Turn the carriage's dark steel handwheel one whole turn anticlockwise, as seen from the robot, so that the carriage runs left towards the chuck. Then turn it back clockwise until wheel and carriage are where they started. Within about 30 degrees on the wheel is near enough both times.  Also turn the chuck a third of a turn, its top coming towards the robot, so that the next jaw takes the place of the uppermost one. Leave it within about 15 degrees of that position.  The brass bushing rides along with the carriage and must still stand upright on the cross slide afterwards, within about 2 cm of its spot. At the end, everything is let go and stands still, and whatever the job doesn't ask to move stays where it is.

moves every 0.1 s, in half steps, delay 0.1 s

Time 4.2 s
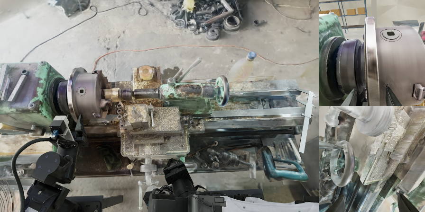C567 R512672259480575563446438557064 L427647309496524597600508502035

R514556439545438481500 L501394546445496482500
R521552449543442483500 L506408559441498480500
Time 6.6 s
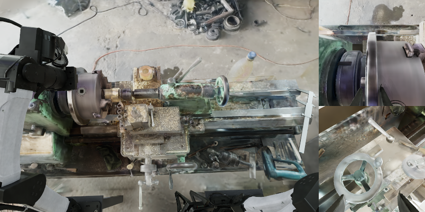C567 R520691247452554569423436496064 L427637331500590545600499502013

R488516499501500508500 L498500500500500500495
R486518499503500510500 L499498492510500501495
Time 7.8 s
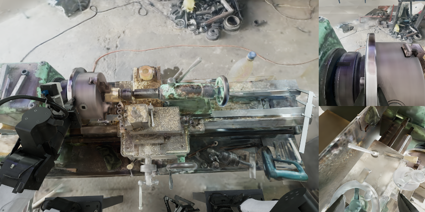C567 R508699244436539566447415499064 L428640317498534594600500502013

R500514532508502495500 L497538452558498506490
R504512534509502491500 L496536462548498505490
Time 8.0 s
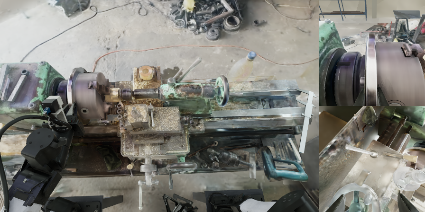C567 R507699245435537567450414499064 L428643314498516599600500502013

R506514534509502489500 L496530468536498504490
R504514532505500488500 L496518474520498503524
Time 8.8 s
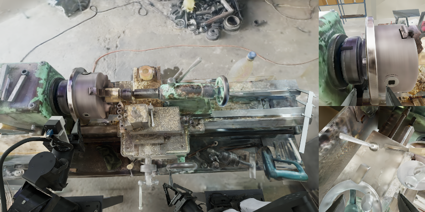C567 R508699255437535569449414497064 L427643302498529596600505501035

R499514514501496490480 L504440502483496489500
R501516508499496490491 L506472506490498493500
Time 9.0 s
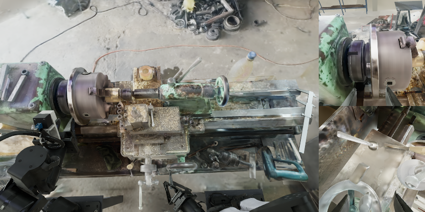C567 R508699256437535569448415496045 L427637301497535594600503502035

R502516506499498492500 L506488506
R500514504496498494500 L504498504
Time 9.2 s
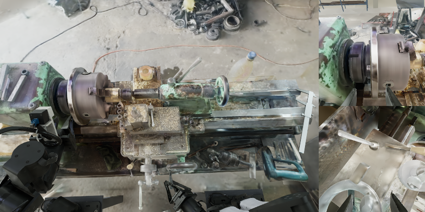C567 R508699256437536569447415496045 L427635302497536593600501503035

R500512504496498494500 L504500502
R500512502496498496500 L504500502
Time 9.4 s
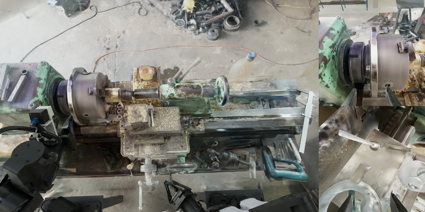C567 R508699256437536569447416496045 L428635302497536593600501503035

R500510502 L504500502
R500510502
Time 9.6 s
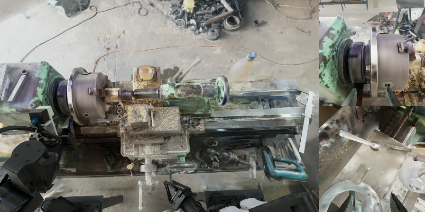C567 R508700256437537568446416496045 L428635302497536593600501503035

R500506502
R500504500
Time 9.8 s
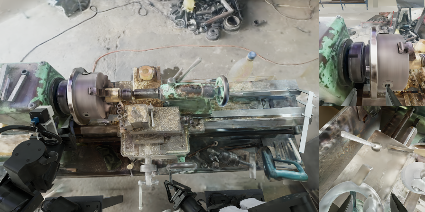C567 R508700256437538568446416497045 L428635302497537593600501503035

hold
hold
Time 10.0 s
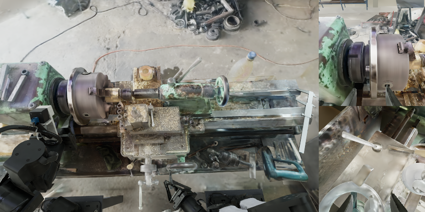C567 R508701256437538568445416497045 L428635302497537593600501503035

hold
R500500500502502500465
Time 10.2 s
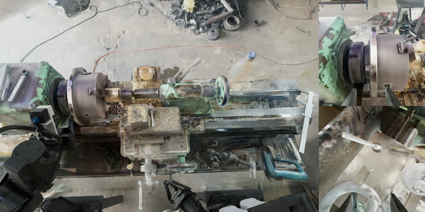C567 R508701256437538568445416497045 L428635302497537593600501503035

R500500502502502500465
R500498502500502500484
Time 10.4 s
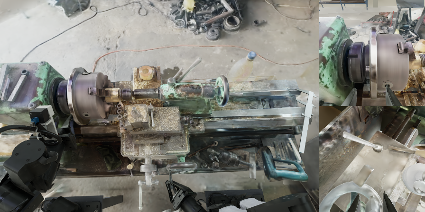C567 R507701256437538568445416497017 L428635302497537593600501503035

R502500502500502500494
R502510500502500474494
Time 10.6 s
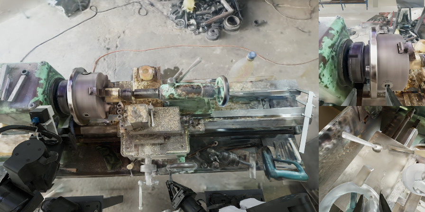C567 R508701256438539568443418496017 L428635302497537593600501503035

R502522500503500450494
R510536501501500414490
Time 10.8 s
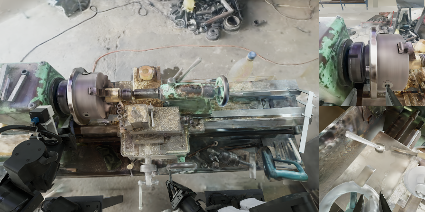C567 R508703256447550569428430496017 L428635302497537593600501503035

R516546501503500388490
R530548500504500372504
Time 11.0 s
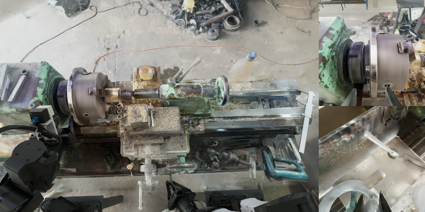C567 R510707256469565569408460496017 L428635302497537593600501503035

R538546500504500368500
R548536501505498364490
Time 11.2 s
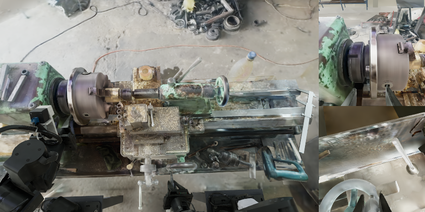C567 R512710257490570571401490496017 L428635302497537593600501503035

R556528502503498362490
R560512502501498360504
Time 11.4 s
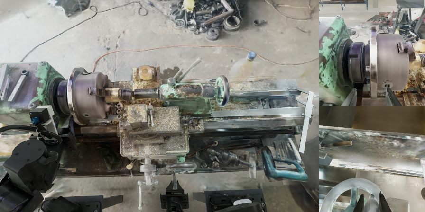C567 R519713257526564572409541497017 L428635302497537593600501503035

R562502502501500360500
R550492501499500384490
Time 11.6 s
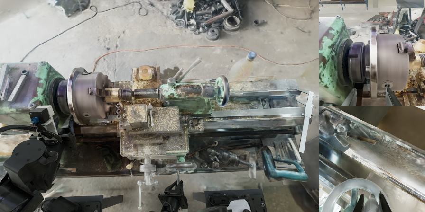C567 R523713257545551573426567498017 L428635302497537593600501503035

R540488501498500408490
R522492501497500448514
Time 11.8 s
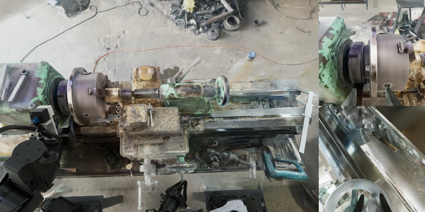C567 R526711257557536574448585499017 L428635302497537593600501503035

R512496501496502472500
R504500500495502510525
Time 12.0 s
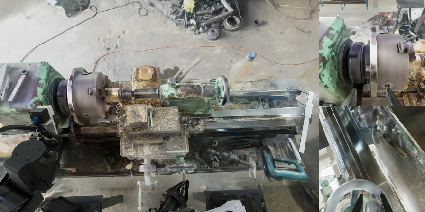C567 R527711257560531574455590499033 L428635302497537593600501503035

R498504498494502538515
R494500498493500580507
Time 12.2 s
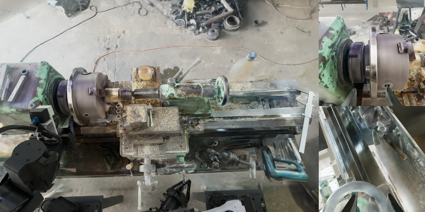C567 R528713257558536573449586498043 L428635302497537593600501503035

R486490497493500610500
R482482497496500624500
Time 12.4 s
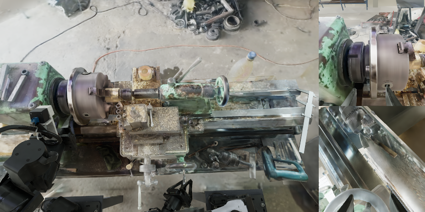C567 R527715257544555571424565496044 L428635302497537593600501503035

R486482499498500624500
R490484499500500622500
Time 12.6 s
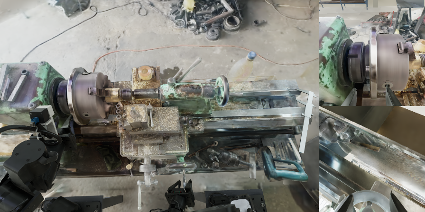C567 R525715257512571569402522495044 L428635302497537593600501503035

R492482499500500622500
R496482502504502600500
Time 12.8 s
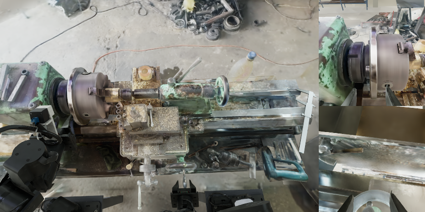C567 R524715257486572568401486495044 L428635302497537593600501503035

R500482504505504580500
R500488506505504546466
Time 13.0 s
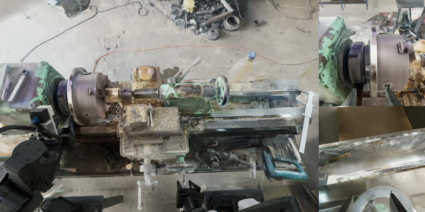C567 R524715257474569568405469496044 L428635302497537593600501503035

R502488506505502522466
R506484502505500488484
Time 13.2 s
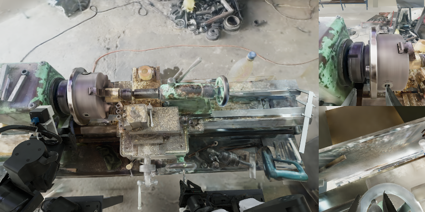C567 R523714257471567568407463496017 L428635302497537593600501503035

R524484502505500460494
R534474500505500422494
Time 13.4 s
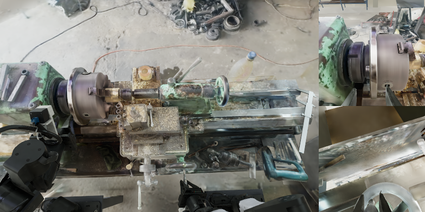C567 R525714257477569569404472496017 L428635302497537593600501503035

R538466500506500398494
R534456500507500386490
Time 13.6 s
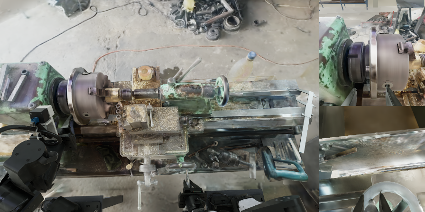C567 R529711257500572570400504496017 L428635302497537593600501503035

R526450500506500382490
R514444499504498380490
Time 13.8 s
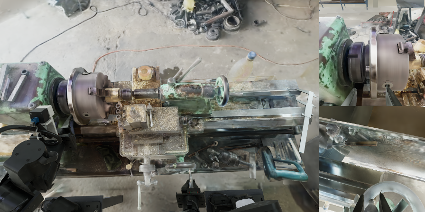C567 R533706258533561572413550497017 L428635302497537593600501503035

R504442498502498380490
R494452498500498402490
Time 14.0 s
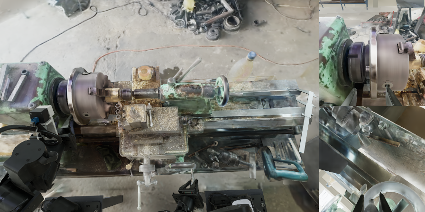C567 R535701258549549573431573498017 L428635302497537593600501503035

R488462497501500424490
R486480497499500460514
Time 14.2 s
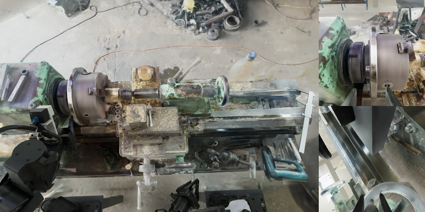C567 R534698258559534573452588498017 L428635302497537593600501503035

R488494497499500484500
R488500497497498518525
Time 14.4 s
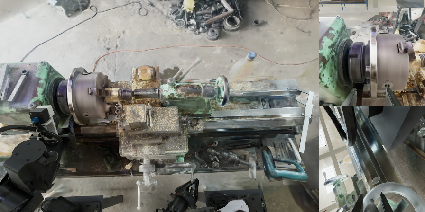C567 R534697258561530573457590499029 L428635302497537593600501503035

R492502497498498536515
R492502497497498574507
